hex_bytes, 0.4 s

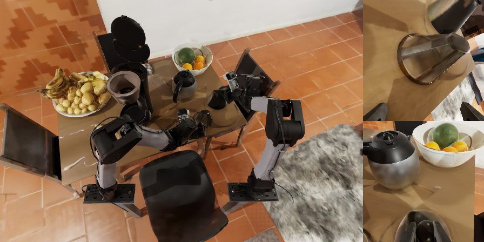R 222 776 681, -61 43 67, 74 1 67, 22. L 86 836 480, 51 58 63, 80 -59 -10, 91. Camera 885, 1 85 53, 100 -2 0

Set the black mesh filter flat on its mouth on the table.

84480C74E7DE7F58028387EF7F26AA800816803012
